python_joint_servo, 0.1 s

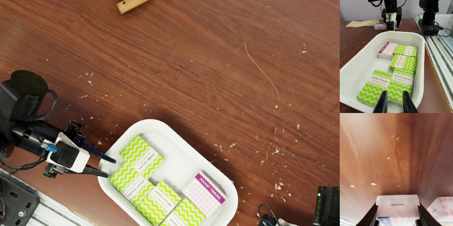R joints 16 84 39 -48 17 -74, 200 -298 21, 0 -30 -95, 100 0 0, 43. L joints -12 65 6 10 66 50, 147 118 78, 8 -95 -31, -100 -6 -6, 20. Camera 161 -7 774, 18 10 -98, 49 -87 0
right.servo_j([0.275, 1.471, 0.681, -0.842, 0.294, -1.287])
right.gripper.move(0.043)
left.servo_j([-0.204, 1.127, 0.109, 0.181, 1.155, 0.868])
left.gripper.move(0.020)

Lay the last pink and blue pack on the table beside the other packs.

right.servo_j([0.275, 1.469, 0.684, -0.847, 0.293, -1.287])
right.gripper.move(0.068)
left.servo_j([-0.202, 1.131, 0.095, 0.143, 1.101, 0.872])
